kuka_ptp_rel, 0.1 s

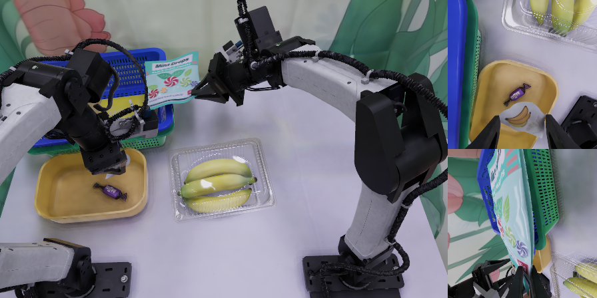R joints 27 104 80 -27 -44 55, 353 33 183, 9 82 -56, -15 -55 -82, 7. L joints -17 75 65 -75 7 51, 207 196 158, 4 -14 -99, -93 -38 2, 50. Camera -128 -9 768, 50 -2 -87, -3 -100 0

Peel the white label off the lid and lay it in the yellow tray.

R: PTP_REL {A1 1.29, A2 0.90, A3 1.11, A4 0.32, A5 0.83, A6 0.91}
R: GRIP(0.0)
L: PTP_REL {A1 2.69, A2 -0.47, A3 -0.52, A4 -0.37, A5 0.23, A6 3.32}
L: GRIP(39.7)
